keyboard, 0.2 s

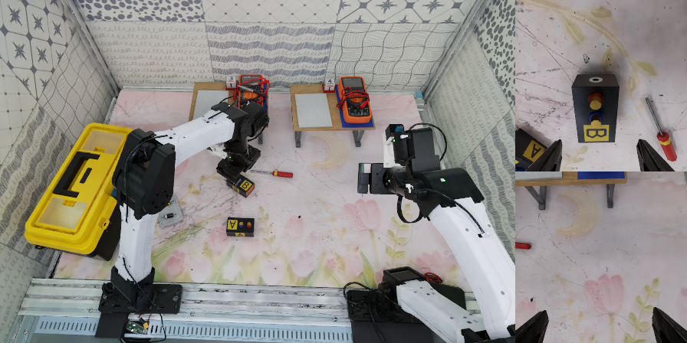R 284 651 391, 2 81 58, 100 -1 -3, 92. L -61 789 484, 2 100 2, 60 -2 80, 66. Camera 863, -1 85 53, 100 2 0

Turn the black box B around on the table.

L> s1
